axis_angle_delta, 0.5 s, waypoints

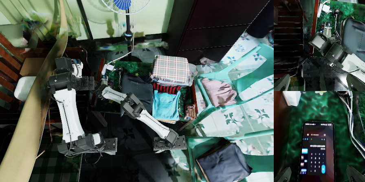R 425 209 565, 62 -5 -78, -9 -100 0, 94. L 274 264 904, 47 -2 -88, 0 -100 2, 95. Camera -120 2 1573, 46 -2 -89, -3 -100 1

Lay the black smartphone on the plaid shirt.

right position: -0.2 0.1 -4.0; rotation: -0.55 -0.25 0.80 0.9; gripper: 9.4
